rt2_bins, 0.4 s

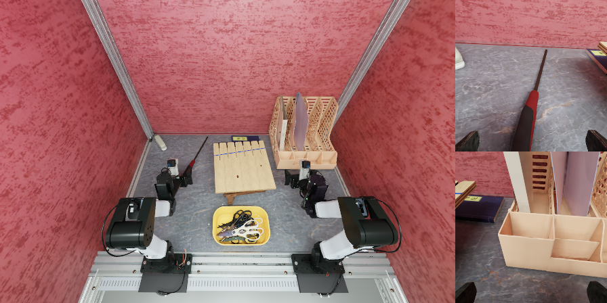R 389 -279 112, 95 11 -29, 12 -99 2, 92. L 389 291 112, 95 -12 -30, -9 -99 11, 93. Camera -121 62 885, 63 0 -77, 0 -100 0

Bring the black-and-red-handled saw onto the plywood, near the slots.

0 128 128 128 128 128 128 1 132 127 122 138 158 118 47
